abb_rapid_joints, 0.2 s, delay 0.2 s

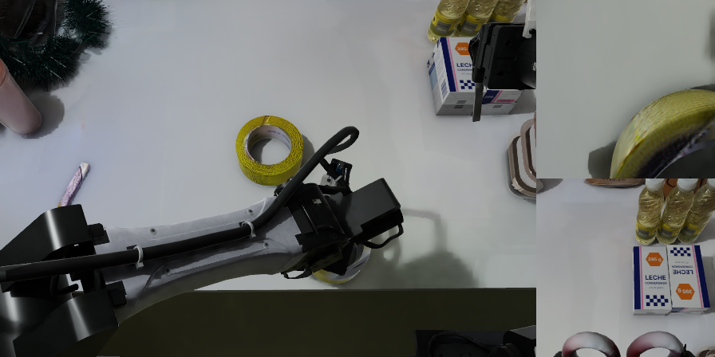R joints 12 71 69 -40 10 7, 360 -299 268, 75 -5 -66, -6 -100 1, 60. L joints -65 122 90 -46 -12 -43, 198 -75 34, 27 -10 -96, -40 -92 -1, 61. Camera 9 -7 699, 41 0 -91, -5 -100 -2
T_ROB_R: MoveAbsJ [12.2,71.4,69.5,-40.4,9.7,7.5], vmax, fine, tool0;
T_ROB_R: g_MoveTo 60.0;
T_ROB_L: MoveAbsJ [-64.7,122.2,89.8,-46.5,-11.6,-43.5], vmax, fine, tool0;
T_ROB_L: g_MoveTo 60.9;

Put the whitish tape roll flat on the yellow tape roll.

T_ROB_R: g_MoveTo 19.4;
T_ROB_L: MoveAbsJ [-64.6,122.5,90.7,-47.1,-11.7,-43.5], vmax, fine, tool0;
T_ROB_L: g_MoveTo 18.3;
